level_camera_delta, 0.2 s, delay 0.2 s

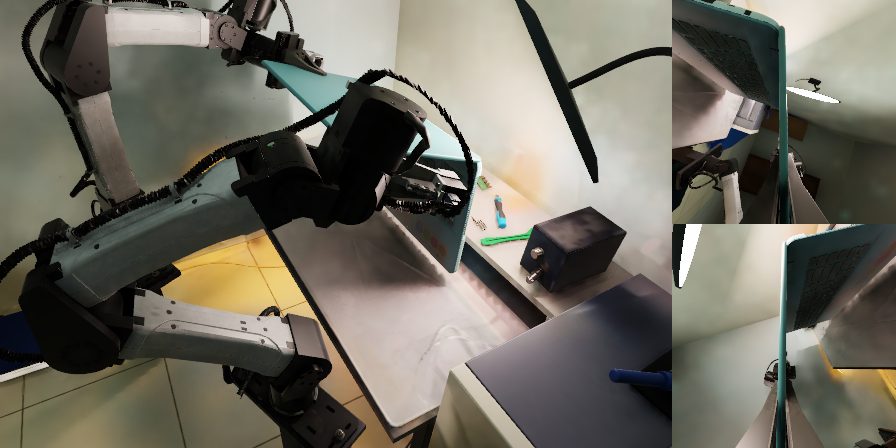R 62 307 523, 27 25 93, -29 94 -16, 6. L -32 330 815, 87 18 -46, 29 -94 18, 6. Camera 632, 0 65 76, 100 0 0

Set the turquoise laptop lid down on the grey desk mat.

R501524499503501496494 L501520498504500496494
